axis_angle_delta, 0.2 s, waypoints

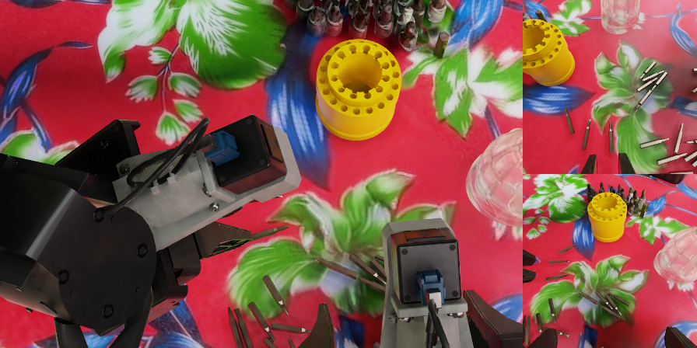R 219 37 57, 44 69 -57, 85 -53 0, 78. L 179 142 37, 70 -23 -68, -35 -94 -3, 17. Camera 43 -74 833, 20 27 -94, 80 -60 0

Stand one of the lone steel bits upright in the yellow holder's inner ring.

right position: 0.9 1.5 1.0; rotation: 0.67 -0.37 -0.64 3.8; gripper: 7.7
left position: 0.3 0.0 -0.4; rotation: -0.78 0.21 0.59 1.9; gripper: 1.6
